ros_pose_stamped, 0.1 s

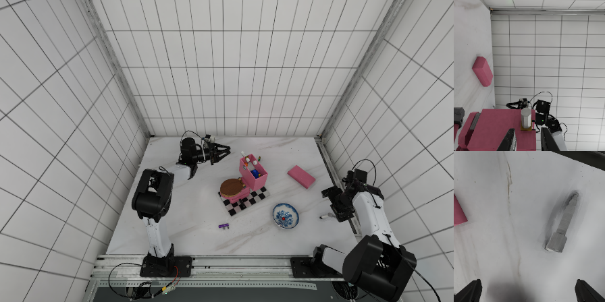R 216 -394 110, 24 -4 -97, -92 -33 -21, 86. L 436 57 229, 26 -97 -1, 1 0 100, 23. Camera -119 57 882, 64 1 -76, 0 -100 0
right_pose: {position: {x: 0.2162, y: -0.3940, z: 0.1101}, orientation: {x: -0.809, y: 0.575, z: -0.110, w: 0.052}}
right_gripper: {position: 0.0855}
left_pose: {position: {x: 0.4358, y: 0.0575, z: 0.2285}, orientation: {x: 0.703, y: 0.096, z: 0.086, w: 0.699}}
left_gripper: {position: 0.0232}

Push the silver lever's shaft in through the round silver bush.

right_pose: {position: {x: 0.2064, y: -0.4139, z: 0.1003}, orientation: {x: -0.771, y: 0.634, z: -0.042, w: 0.044}}
right_gripper: {position: 0.0864}
left_gripper: {position: 0.0223}
